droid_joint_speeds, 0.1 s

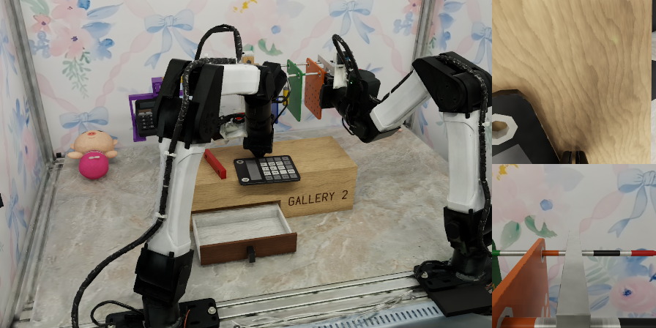R joints 19 106 56 59 18 -3, 517 -188 258, 99 1 13, 0 -100 1, 10. L joints -39 112 96 -52 -9 -109, 374 37 138, 37 -12 -92, 87 -29 39, 0. Camera -658 297 701, 85 -19 -49, -21 -98 0

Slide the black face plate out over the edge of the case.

[0.00, 0.00, 0.00, 0.00, 0.00, 0.00, 1.00, 0.07, 0.11, 0.22, -0.15, -0.01, 0.07, 1.00]
